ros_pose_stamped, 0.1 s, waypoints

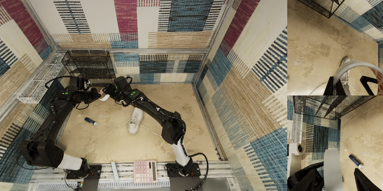R 397 160 293, 46 77 -44, 5 -52 -85, 66. L 396 225 264, 61 -32 -73, 14 -86 49, 6. Camera -113 -64 884, 63 -1 -78, -2 -100 -1
right_pose: {position: {x: 0.3970, y: 0.1598, z: 0.2926}, orientation: {x: -0.844, y: 0.097, z: -0.216, w: 0.482}}
right_gripper: {position: 0.0664}
left_pose: {position: {x: 0.3964, y: 0.2253, z: 0.2641}, orientation: {x: 0.918, y: 0.147, z: 0.295, w: 0.221}}
left_gripper: {position: 0.0056}

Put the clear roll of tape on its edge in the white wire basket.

right_pose: {position: {x: 0.3978, y: 0.1601, z: 0.2953}, orientation: {x: -0.840, y: 0.095, z: -0.229, w: 0.482}}
right_gripper: {position: 0.0650}
left_pose: {position: {x: 0.3960, y: 0.2254, z: 0.2631}, orientation: {x: 0.920, y: 0.142, z: 0.293, w: 0.217}}
left_gripper: {position: 0.0000}
